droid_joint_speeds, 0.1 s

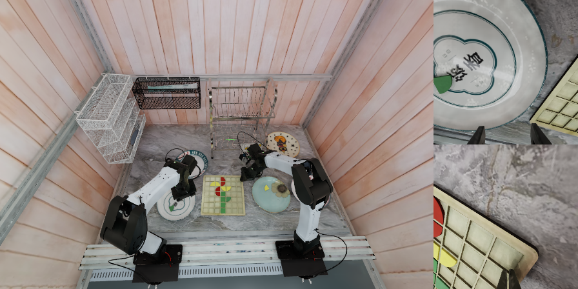R joints 22 113 73 -39 -25 6, 335 -92 19, -2 45 -89, 31 -84 -44, 2. L joints -25 85 60 -65 2 -45, 220 193 85, -3 -3 -100, 35 -94 2, 39. Camera -107 68 892, 62 -3 -78, -3 -100 1

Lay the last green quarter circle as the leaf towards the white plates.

[0.00, 0.02, 0.03, -0.07, 0.00, 0.00, 0.99, 0.75, 0.00, -0.31, 0.13, -0.07, 0.32, 0.57]
